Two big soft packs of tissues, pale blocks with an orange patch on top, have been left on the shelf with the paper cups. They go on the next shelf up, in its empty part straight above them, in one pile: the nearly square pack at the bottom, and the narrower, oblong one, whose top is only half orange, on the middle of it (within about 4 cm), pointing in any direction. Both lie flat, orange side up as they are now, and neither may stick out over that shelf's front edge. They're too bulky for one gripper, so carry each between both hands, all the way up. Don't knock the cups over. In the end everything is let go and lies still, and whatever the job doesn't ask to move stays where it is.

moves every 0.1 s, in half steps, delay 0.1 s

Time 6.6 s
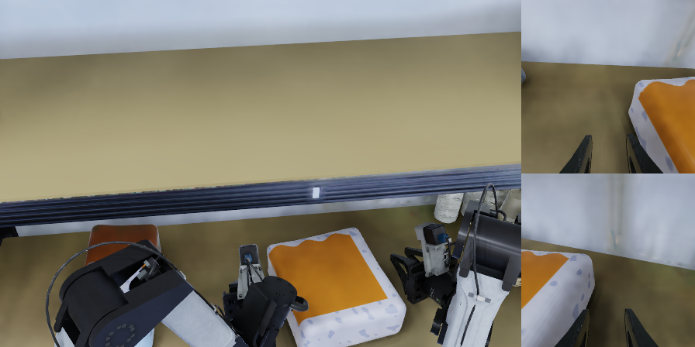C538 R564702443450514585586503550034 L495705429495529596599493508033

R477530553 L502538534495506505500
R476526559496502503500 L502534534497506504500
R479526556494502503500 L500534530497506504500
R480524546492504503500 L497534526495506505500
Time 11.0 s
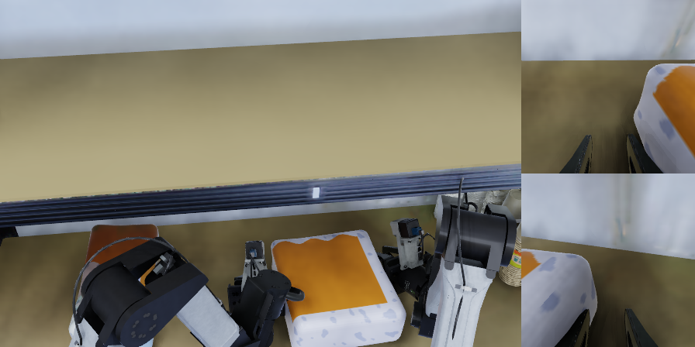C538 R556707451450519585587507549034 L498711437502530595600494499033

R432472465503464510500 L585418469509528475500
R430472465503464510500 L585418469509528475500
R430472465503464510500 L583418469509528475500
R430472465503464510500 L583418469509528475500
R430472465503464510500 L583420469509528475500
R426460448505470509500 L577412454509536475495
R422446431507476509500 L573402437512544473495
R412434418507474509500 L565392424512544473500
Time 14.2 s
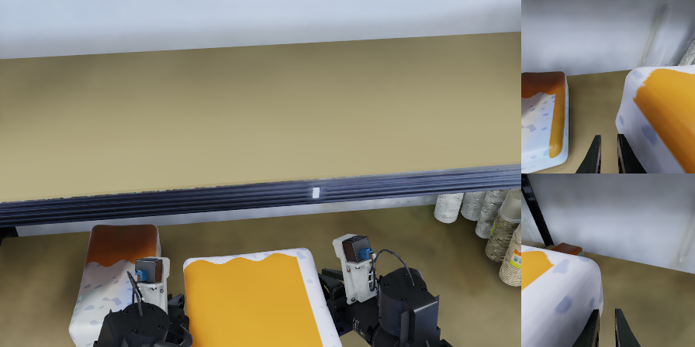C538 R520668398445516582584506555016 L468671387523528593597491479015

R466398433509482523494 L523416449502518468500
R471402432505484523494 L517414446500514470500
R468410433500484516495 L518416444498514469495
R468418439496486512500 L517414446496512469495
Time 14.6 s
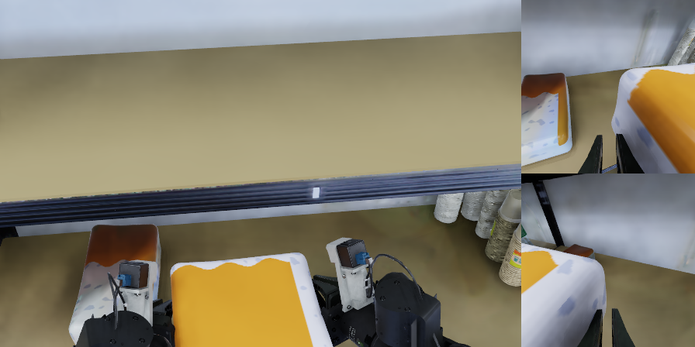C538 R516660389443515581582506557010 L466663379527527592596491474013

R469412443494488511500 L521414450494512471500
R469412447492490511500 L522416453493510473500
R464400449492488511500 L528410457493512477500
R460394450493488509500 L534408460494510483500
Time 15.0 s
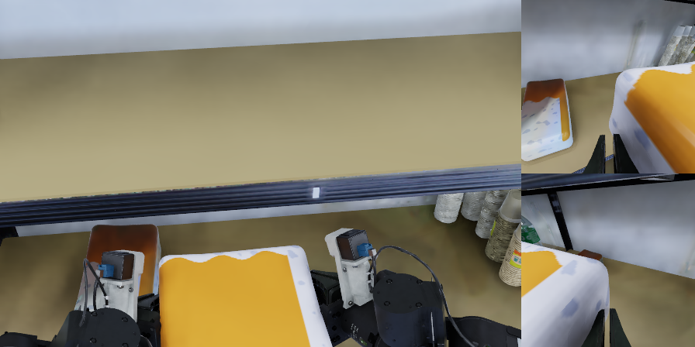C538 R514647381441515579581506559007 L465650372532527591595490470009

R456386454493488507500 L536400468494512487500
R449384457493486505500 L536400472493512491500
R439388460492484501500 L541404479490514497500
R430392463492482497500 L546410484488518500500
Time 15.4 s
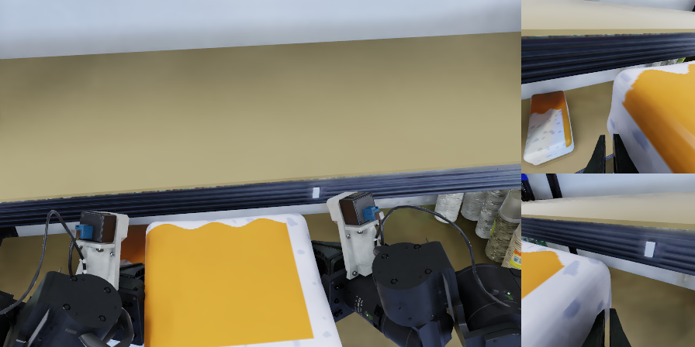C538 R513627376441514580581506559006 L464630368535526590594489467009

R421400471491478493500 L555420495487520504500
R408410478492474487500 L560426504487522508500
R402424497492472487500 L566440523484524512500
R393436514492468485500 L569452539484524514500
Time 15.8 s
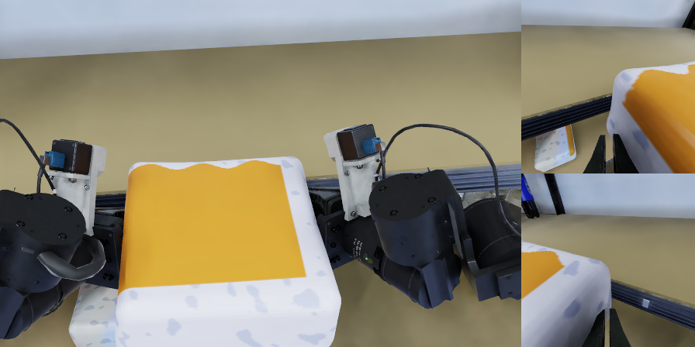C538 R511605377443515581582507557006 L462609369537526589593488466009

R395456533492468487500 L571476556484524512500
R395470547491466489500 L574492568485526510500
R398488553491466491508 L573510574485526508506
R402494556493464493508 L574516578485528506506
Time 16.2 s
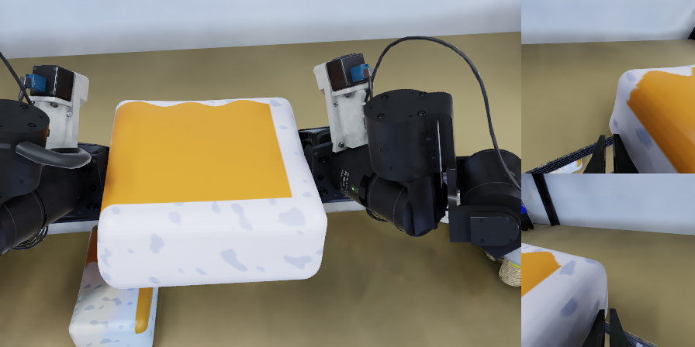C538 R509593387446516583584507554008 L458595379533527590594487469010

R405504544493462495500 L578526567485530504500
R407504548492462497505 L577528571486530502505
R412504557494462499505 L572528578486528500500
R413504561494464499500 L570528584486528498500
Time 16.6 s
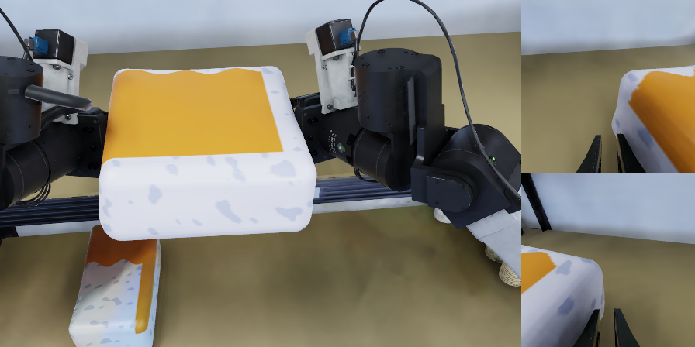C538 R508589399448516584585506552016 L456592390529527592596489473017

R413506563494464501500 L569532588486528496500
R415506563496462501500 L569534590487530494500
R418504556497462504500 L572534584489530492500
R416506554497460504507 L574538584489530492506
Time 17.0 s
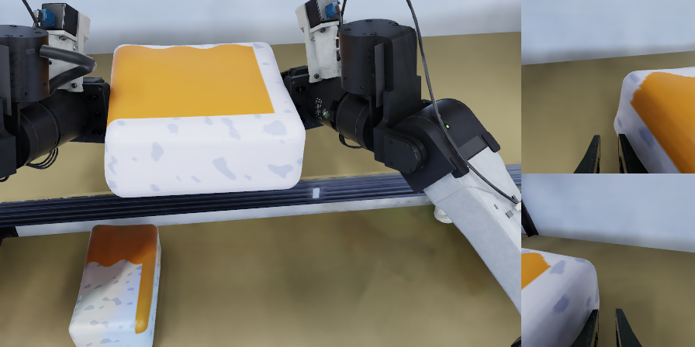C538 R506589414451517586587506548017 L453591404525528593597491477018

R415502549499460504507 L574536582489530490506
R414498539501458506500 L577532573491532489500
R412500537501456506500 L579536571491534489500
R409500532503456506500 L584536570493534489500
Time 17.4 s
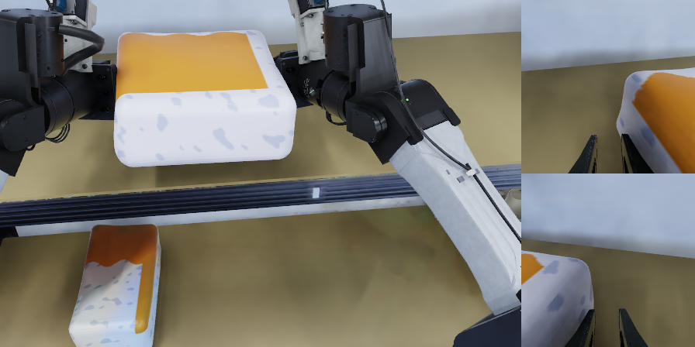C538 R505592430455519587589506545024 L450594419520529594598492482024

R406500524503454506500 L587532560494536487500
R406508508503454506507 L590546550492536487507
R404510495503452506507 L594552539492534487507
R407500472503452506500 L597542515494536487500
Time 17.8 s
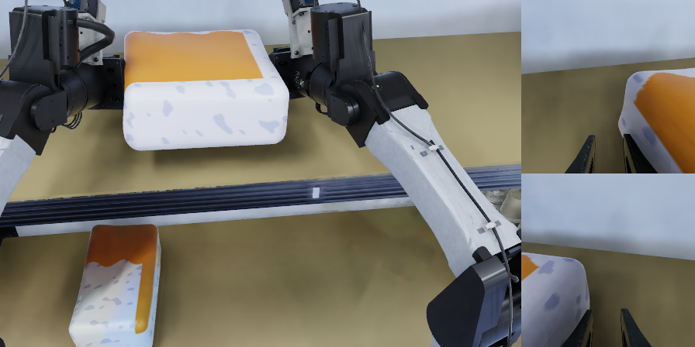C538 R504597444458520588591506542028 L448599432517531594599493485029

R405516473499452504500 L597556515487536488500
R404522477497454506500 L596562519487536488500
R404528481497454506500 L596566521487534488500
R405522471497454506500 L599560513485536488500
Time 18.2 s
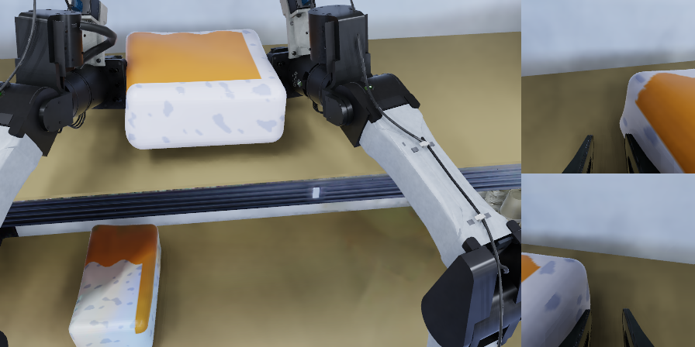C538 R504600449458519589591505542030 L447602437516531594599493486030

R412510452501456506500 L596548492492534487500
R416498436505456509500 L594536476498534486500
R419494429507458509500 L594532464498532486500
R421492429505458509500 L594526464496532487500
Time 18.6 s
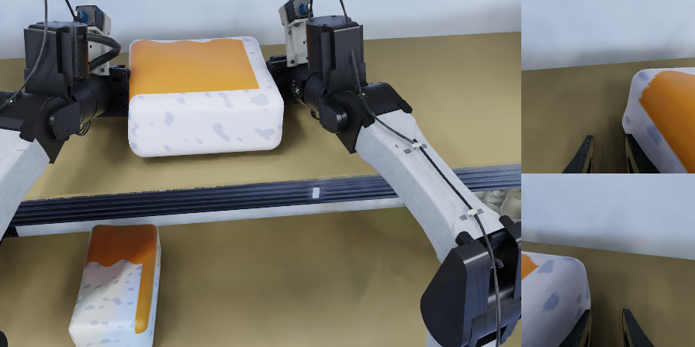C538 R504604451458519589591505542030 L447607439515531594599494487030

R420492433503458506500 L593524468496532487500
R417496439501458504500 L592528476493532489500
R417504445499458504500 L592534478493532489500
R414508446499458504500 L591536480491532491500
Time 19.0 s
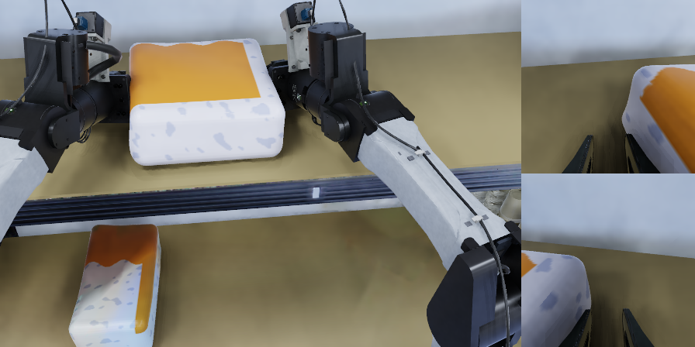C538 R504605449458517589591505542030 L447608438515530594599493486030

R414508446497458504500 L591536480491532491500
R416510447496458501500 L593534480491534491500
R416510447496458501500 L593534480491534491500
R416510447496458501500 L593534480491534493500
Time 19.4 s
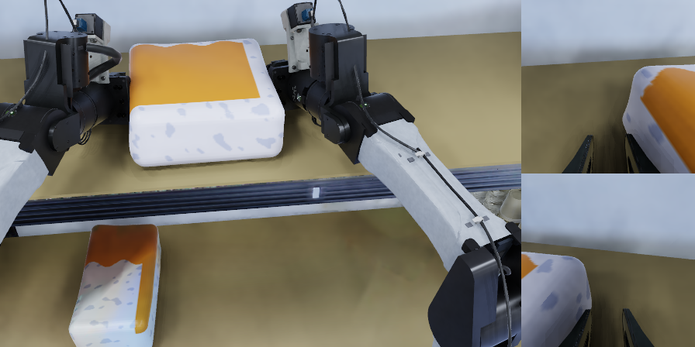C538 R504604449458516589591505542030 L447608438515529594599493487030

R416510447496458501500 L593534480491534493500
R414510446496458501500 L593534480491534493500
R416510447496458501500 L593532480491534493500
R416510447496458501500 L593532480491534493500
R440506462498470502500 L566524487493524495485
R464504479498484500500 L537514493496514497485
R487502488500494500500 L513506494498506500493
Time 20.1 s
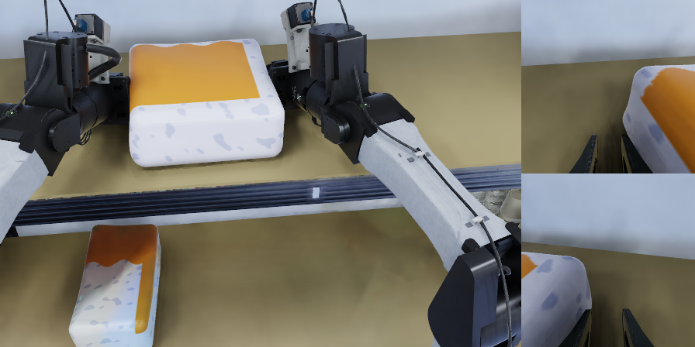C538 R504604449458516589591505542030 L447608438515529594599493487019

R510500497500502500500 L491500495500498500500
R531500498500508498500 L471500490500492502500
R551500499500514498500 L454500484499486504500
R569500499501520496500 L442500478499482506500
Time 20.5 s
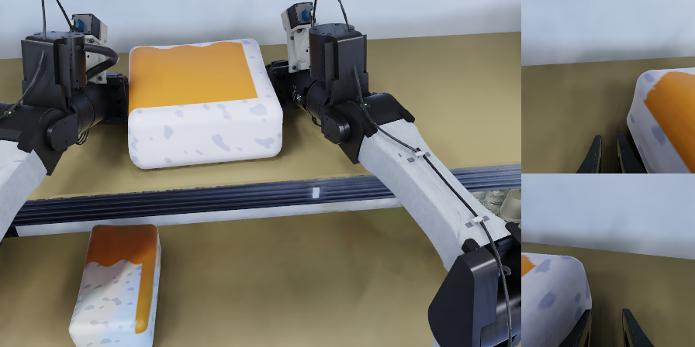C538 R504605449458516589591505542030 L446608438514530595599493488016

R581496499501524496500 L431498473499478506500
R577480470503522496500 L447488445499482504500
R566464440503516496500 L464480419499486504500
R552460442504512499500 L475480428502490502500
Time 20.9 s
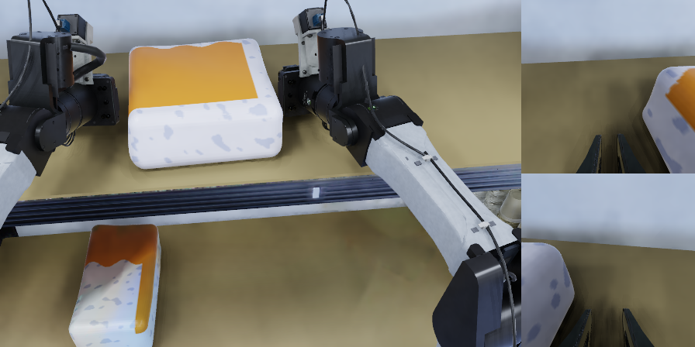C538 R510607448463520591593504537030 L440607435509531595600494492016

R547456436506510501500 L484480425502490502500
R540466429502508498500 L494496421498492502500
R535468416500508498500 L498498411496492501500
R533468436504508501500 L489496430500490500500
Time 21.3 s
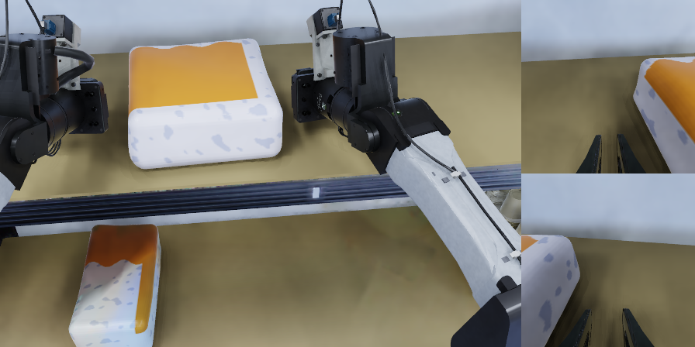C538 R514603437465522591593503536030 L440603423509531595600496492016

R533468436506508503500 L487496428502490498500
R530478429502508502500 L490508422498490498500
R525484415500506500500 L495512413496492497500
R528482437502508502500 L489506434498490498500
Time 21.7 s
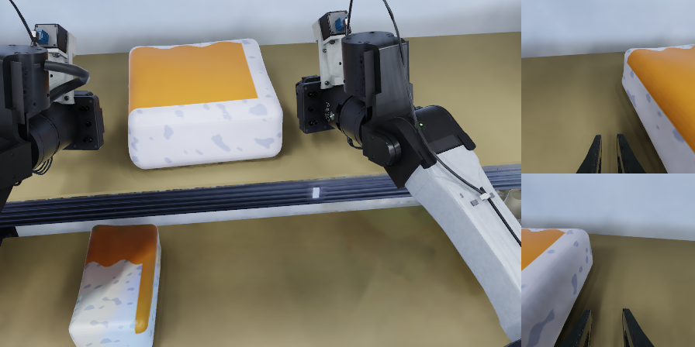C538 R515600426463523590593504537030 L442601411511530595599496490016

R528488441502508502500 L483510433498490498500
R523500436498508500500 L485520427496490497500
R518502424498506500500 L489522414496492497500
R525496445502510502500 L482514435501490496500
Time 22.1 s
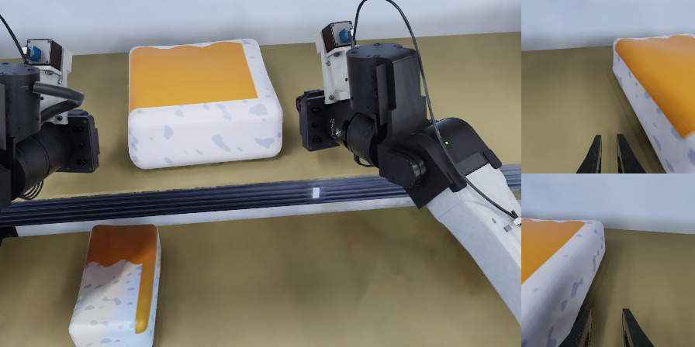C538 R514599414460524589592504540030 L444601399514531594599496486016

R529498447502510502500 L472518438501488496500
R524510443498508502500 L472532434496490497500
R519516430498506502500 L476540422496494497500
R526506453500510502500 L473526444501490496500
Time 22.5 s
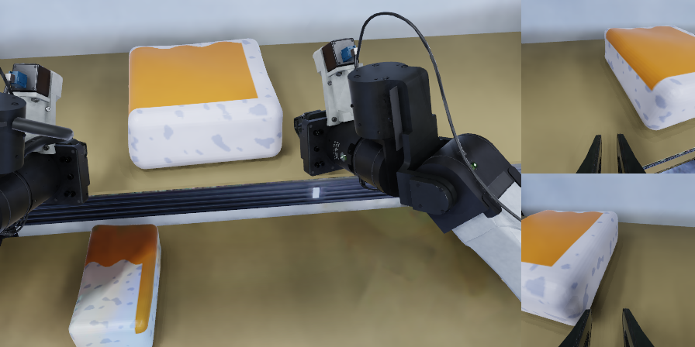C538 R513600402456525586590505544030 L445602386519531593598495482016

R530512458501510504500 L464536453501488496500
R527520449501508504500 L460554450501488496500
R520532440500502502500 L465572445496494499500
R522532455501506504500 L465578463500488498500
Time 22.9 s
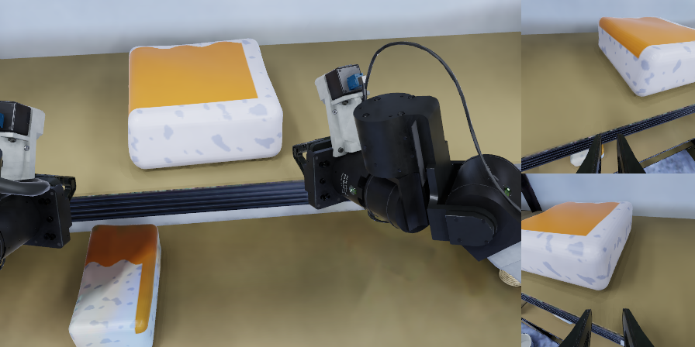C538 R512603389450525583586506550030 L444607375525531592597493476016

R522534469503510506500 L466580483503482494500
R520538474501510504500 L472590496503480496500
R522524489501514504500 L476562501504480497500
R516526500503516504500 L479560507504480497500
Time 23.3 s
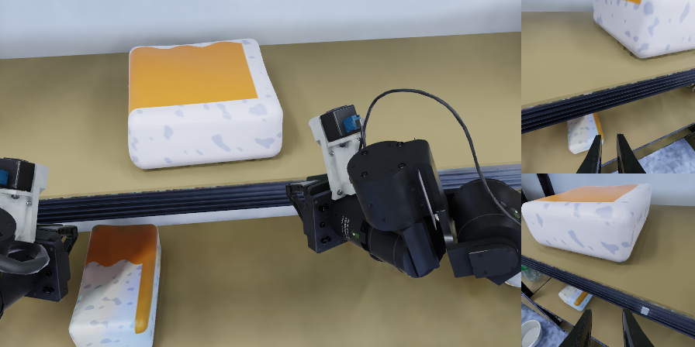C538 R509609381445526579583507555030 L443620370527532591596494474016

R510536503505516505500 L484570512506480497500
R500546502506512503500 L490588511504482499500
R507530505504512503500 L489566507504486501500
R505532509504512503500 L490564511504484501500
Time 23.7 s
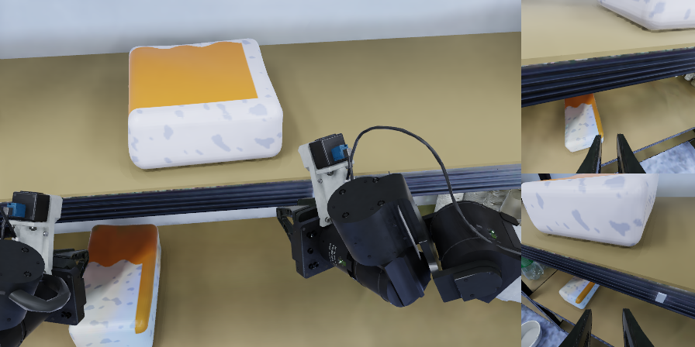C538 R507617379446525580584506554030 L444631371524532592597494477016

R497538510503512504500 L492572515506484499500
R489554511504512501500 L496590516506484503500
R497538510504512499500 L489570511503486504500
R494540511504512499500 L488568517505486505500
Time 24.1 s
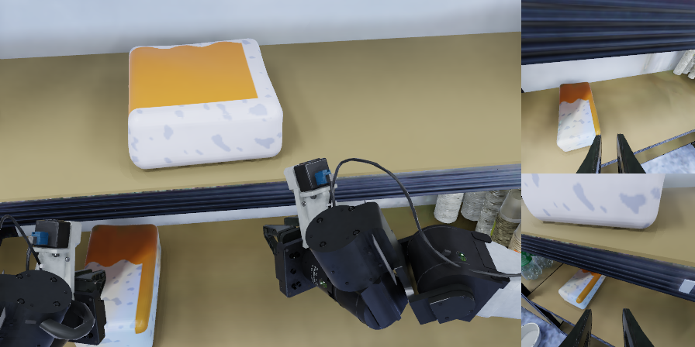C538 R503624378447524581584507553030 L447642373522531593598493479016

R486546514506514501500 L489572523508486503500
R478564515506514497500 L491594525505486509500
R488550515505512493500 L492576517500490512500
R486552514505512493500 L491570523501492510500
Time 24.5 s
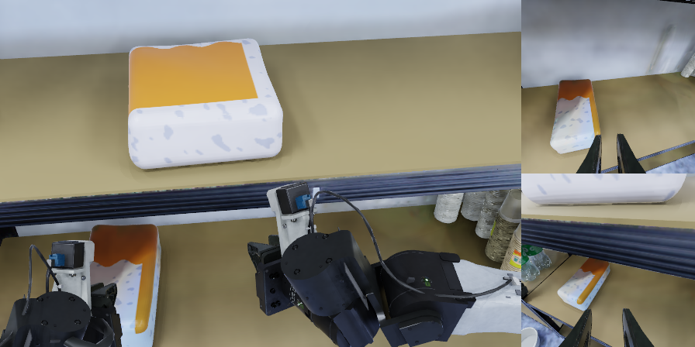C538 R497632379449523583586507551030 L449652376518528594598492483016

R482552518506514497500 L492566533503490506500
R475568521507516495500 L493584539500492512500
R487554519505514493500 L495572526498496514500
R491554523505514493500 L491568535496498516500
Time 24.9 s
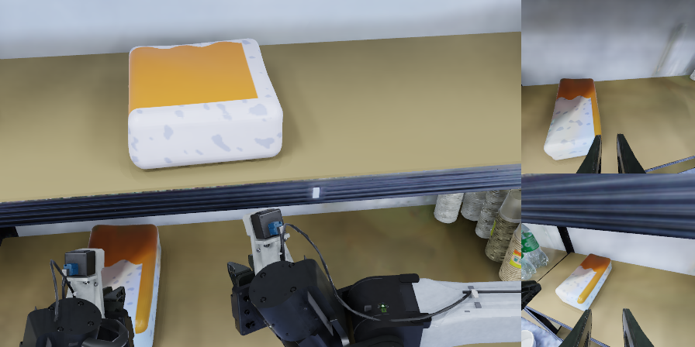C538 R490642379451523584587506549030 L449660382514525596599491488016

R486554528506516497500 L488562549498496512500
R480566530507516495500 L484568558498496514500
R494552529507516491500 L491566537494502515500
R493552535508516489500 L483562538494504513500
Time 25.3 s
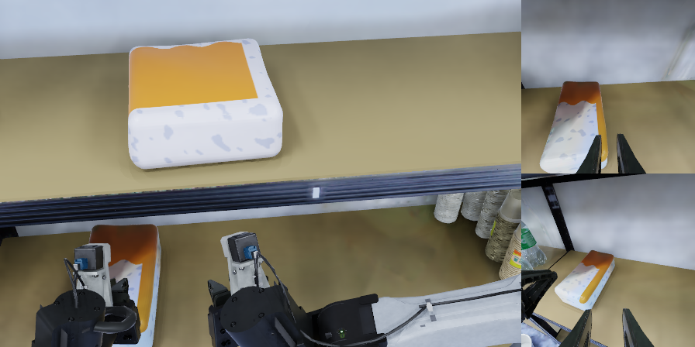C538 R483652380452522585588506548030 L448665391510523597599493492016

R488546545509518493500 L473554549499502510500
R483560550508518489500 L466560560497502510500
R484564560508516485500 L464570556494506511500
R483556570508514487500 L459566549497510510500
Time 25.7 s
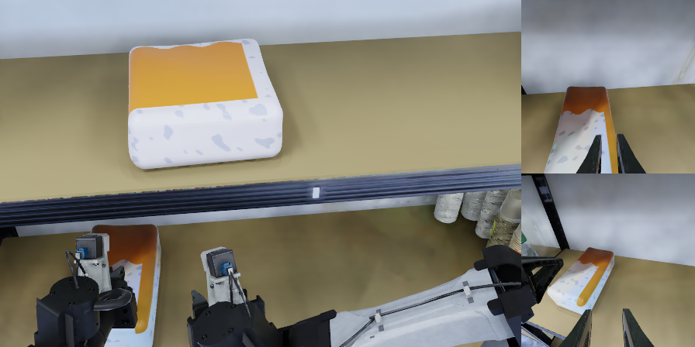C538 R477660385456520588590506543030 L443669402507520598600495494016

R480552574508512487500 L458562547497510508500
R491540553504508484500 L475552525493510507500
R491538555504504484500 L474548517495512505500
R485526567507504493500 L461538519502510502500
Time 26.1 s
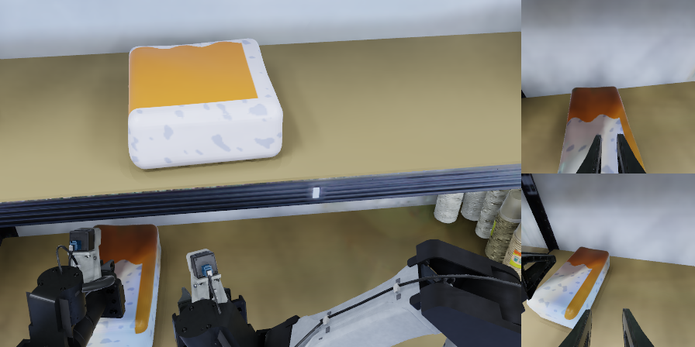C538 R472668394461519590592503539030 L436675412508520598600498492016

R479536580507506491500 L446548525500508502500
R486528561506504489500 L466552510494508501500
R484518562507502493500 L467546506496510501500
R478504574510502499500 L457536506502510500500
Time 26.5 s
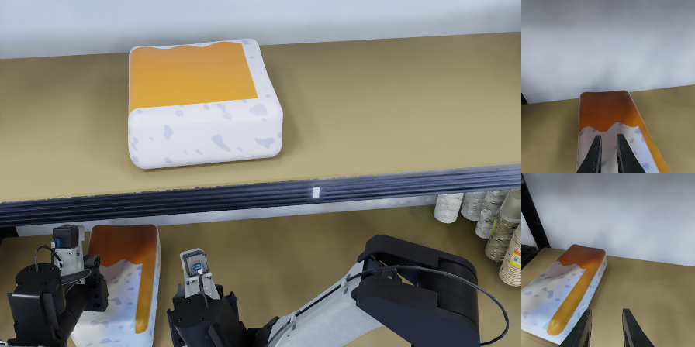C538 R469676403464518591593501537030 L428679418511517598599498490016

R476516588510504497500 L442544511502508500500
R483514566507502493500 L465538503498508500500
R485512567509500495500 L467534502500510498500
R483504568512500502500 L461516505506510499500
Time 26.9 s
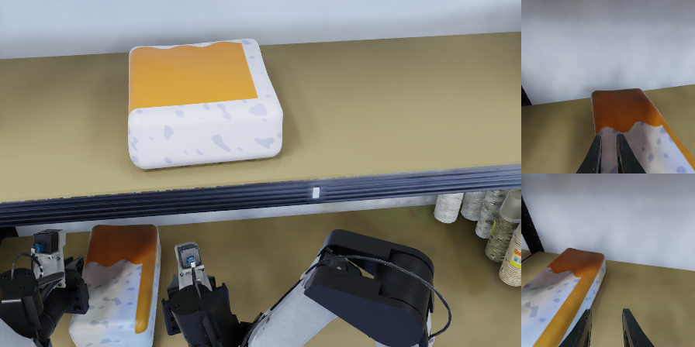C538 R465681412464514592593501536030 L419683421513514598599498487016

R486512575510502499500 L455522506504508499500
R489516565509502495500 L465516503504508499500
R493502550506502497500 L480510499504506499500
R496496544508502497500 L482508498
